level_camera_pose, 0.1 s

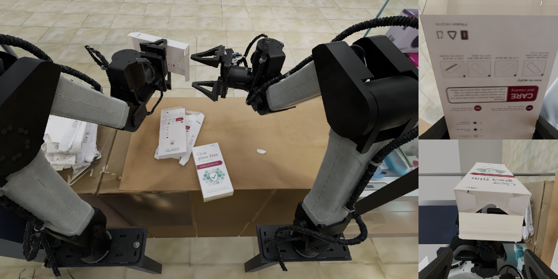R -29 348 466, -98 -1 19, -1 100 -2, 80. L -119 352 538, 26 3 96, 1 -100 3, 81. Camera 555, 1 82 58, 100 -2 0
R493587367402499519499600498080 L470588385526503596501400503081

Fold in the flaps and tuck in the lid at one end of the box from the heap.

R493587367402499520499600498094 L470587385525502597500400502079
